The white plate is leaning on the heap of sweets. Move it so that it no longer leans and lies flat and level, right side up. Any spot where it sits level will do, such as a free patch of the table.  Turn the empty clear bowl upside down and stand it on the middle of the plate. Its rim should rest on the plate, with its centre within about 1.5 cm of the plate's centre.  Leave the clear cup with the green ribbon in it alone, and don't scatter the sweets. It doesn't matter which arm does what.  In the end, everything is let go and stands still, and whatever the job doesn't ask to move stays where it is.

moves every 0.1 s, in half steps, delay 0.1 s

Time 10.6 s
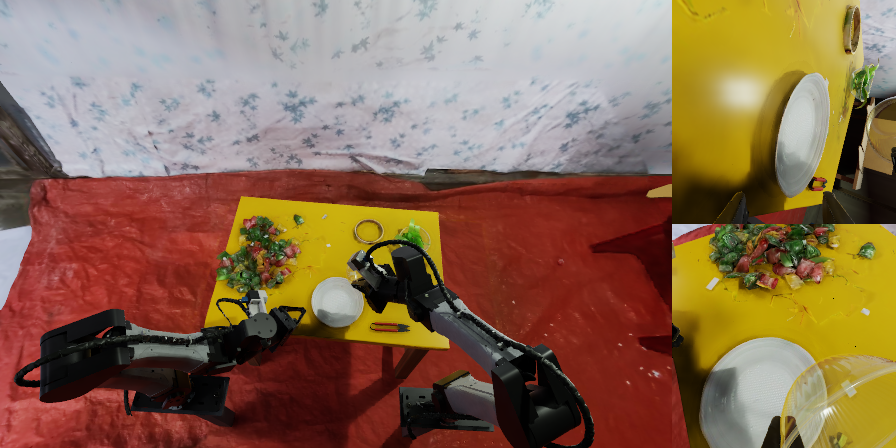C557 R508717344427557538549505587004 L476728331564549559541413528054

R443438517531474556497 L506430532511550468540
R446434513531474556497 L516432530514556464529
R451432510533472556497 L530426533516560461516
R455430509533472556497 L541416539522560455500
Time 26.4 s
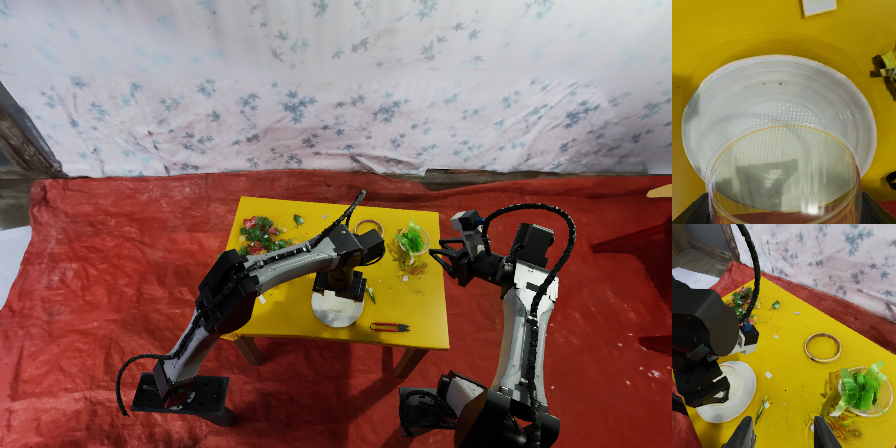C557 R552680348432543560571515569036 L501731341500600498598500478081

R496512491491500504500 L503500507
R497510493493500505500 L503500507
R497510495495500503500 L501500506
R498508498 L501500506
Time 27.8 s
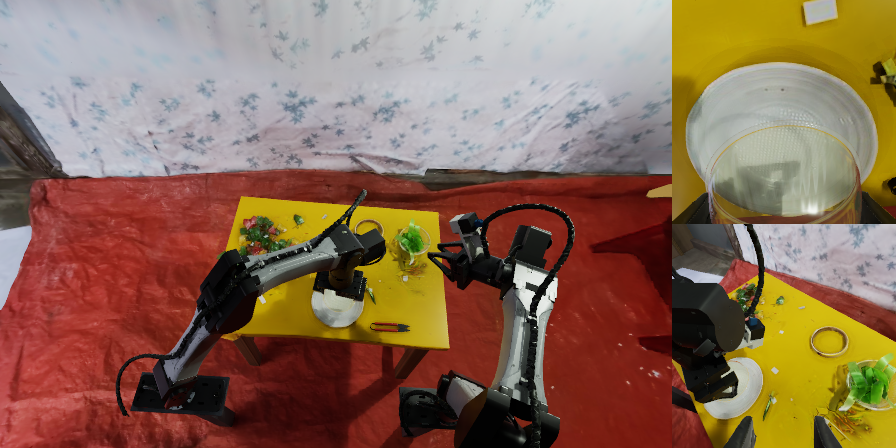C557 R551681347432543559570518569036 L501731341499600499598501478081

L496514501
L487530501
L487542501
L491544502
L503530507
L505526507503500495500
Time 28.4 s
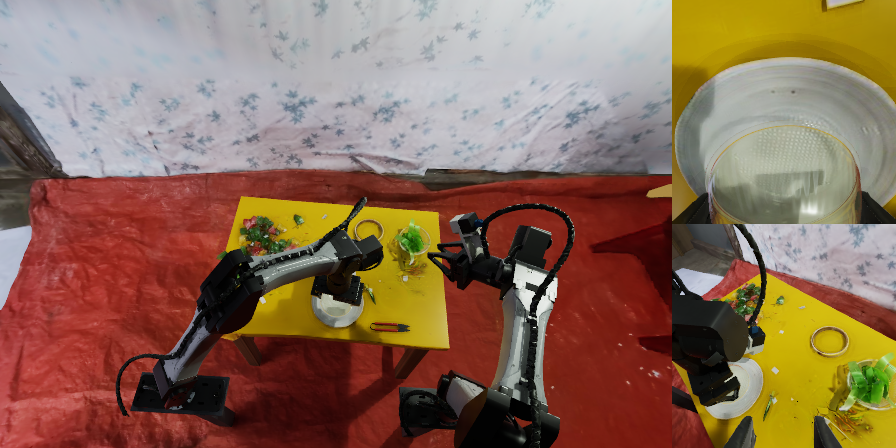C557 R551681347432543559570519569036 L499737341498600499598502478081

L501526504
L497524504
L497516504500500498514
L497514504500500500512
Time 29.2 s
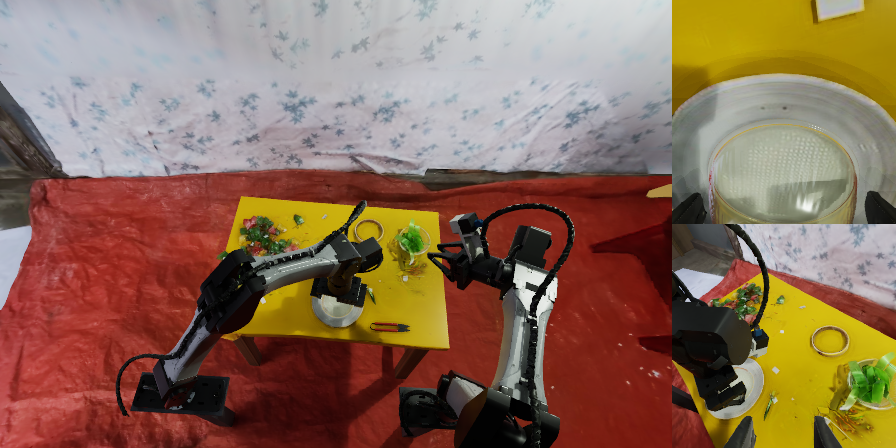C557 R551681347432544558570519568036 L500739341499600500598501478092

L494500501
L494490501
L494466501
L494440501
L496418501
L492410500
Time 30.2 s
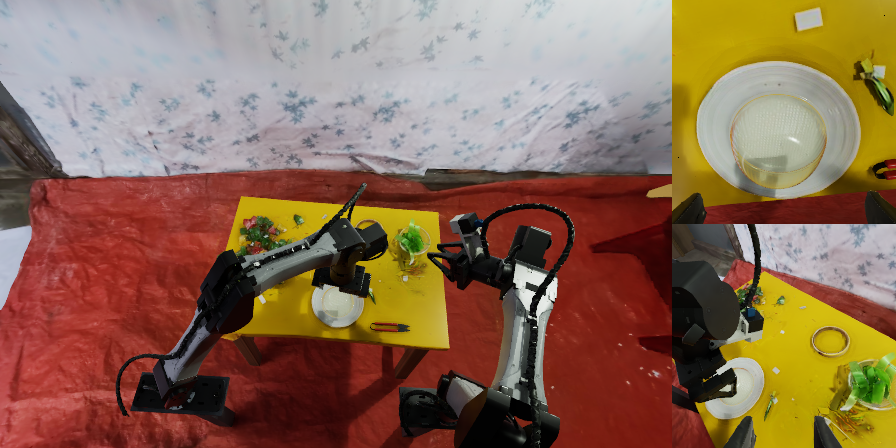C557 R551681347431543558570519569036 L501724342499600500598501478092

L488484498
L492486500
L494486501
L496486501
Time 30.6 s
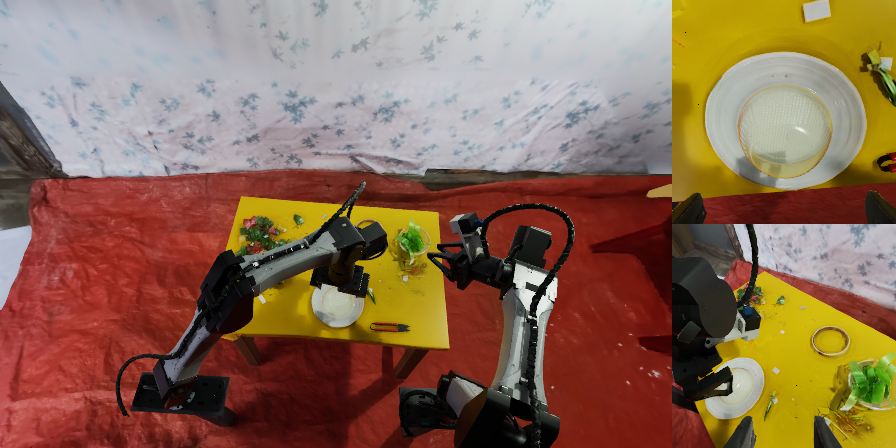C557 R551681347431543558570519569036 L500724341498600499597502478092

L496486501
L496486501
L496486501
L496486501
L496486501
L496486501
L496486501
L496486501
L496486501
L496486501
L496486501
L496486501
L496488501
L496494501
L496500501
L496502501
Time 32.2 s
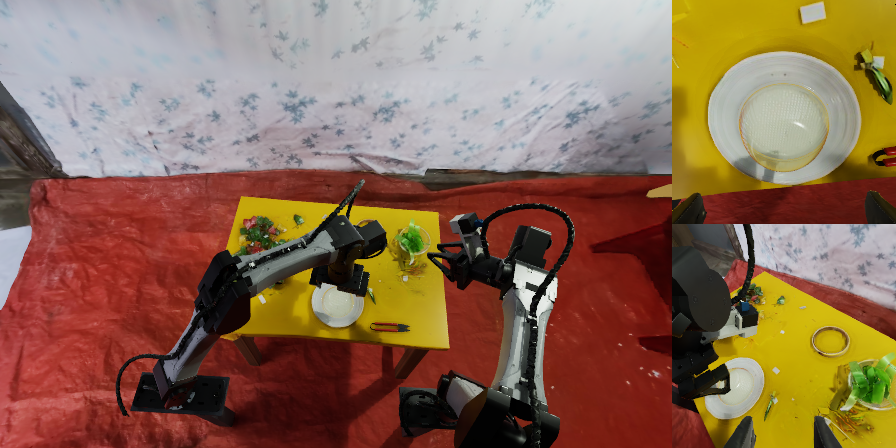C557 R551681347431543558570519569036 L500722341499600500597501477092

L496502501
L496502501
hold
hold
hold
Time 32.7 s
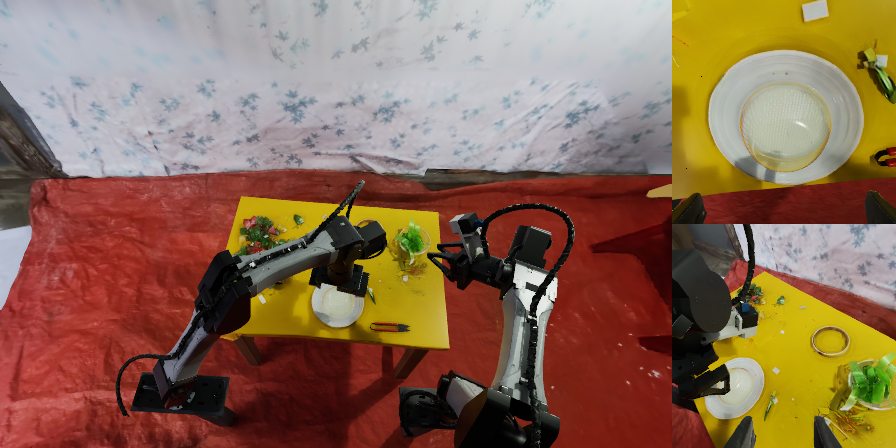C557 R551681347431543558570519569036 L500723341499600499597501478092

hold
hold
hold
hold
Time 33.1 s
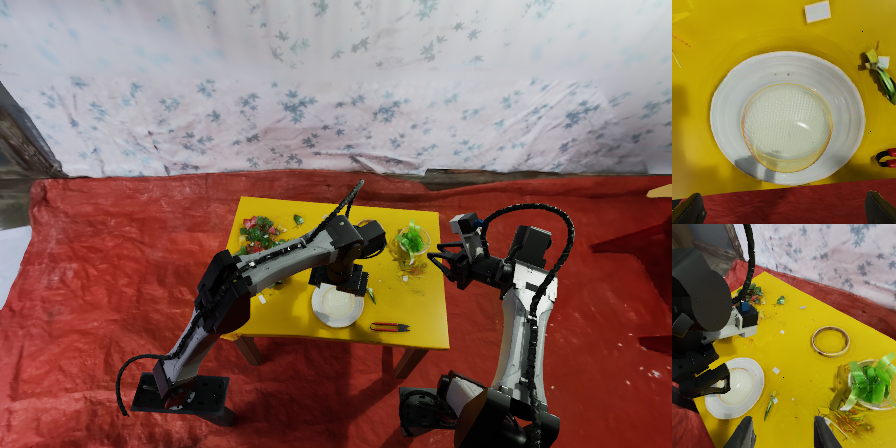C557 R551681347431543558570519569036 L500722341499600499597501478092

hold
hold
hold
hold
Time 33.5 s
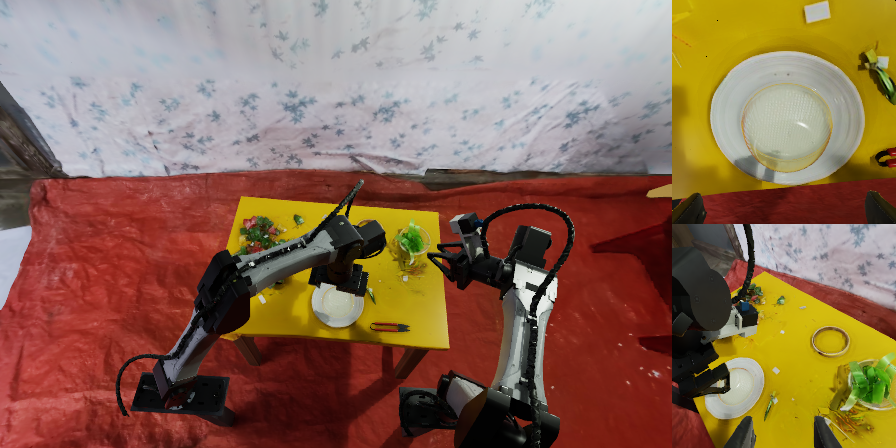C557 R551681347431543558570519569036 L500722341499600499597501478092

hold
hold
hold
hold
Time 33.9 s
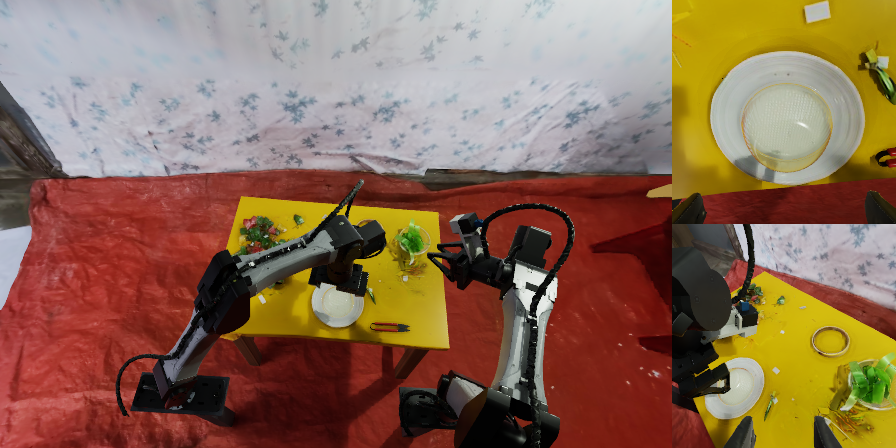C557 R551681347431543558570519569036 L500722341499600499597501478092

done
